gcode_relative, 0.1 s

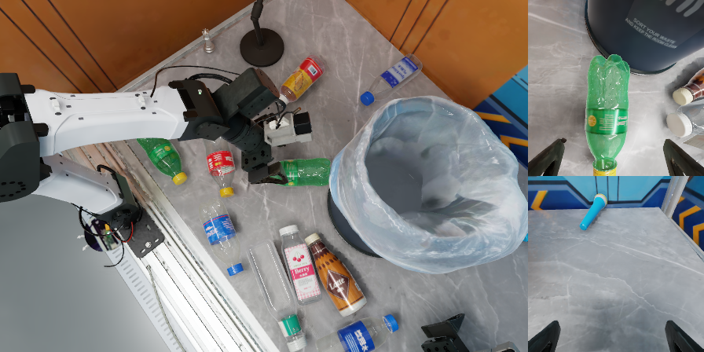R 377 -329 66, 89 -16 -43, -15 -99 4, 93. L 321 159 95, 36 -52 -78, -58 -78 25, 89. Camera 148 -1 747, 18 23 -96, 77 -63 0

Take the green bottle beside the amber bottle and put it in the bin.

T2 G91 G1 X3.3 Y-3.7 Z-11.3 A-0.4 B0.8 C0.0 S87.7
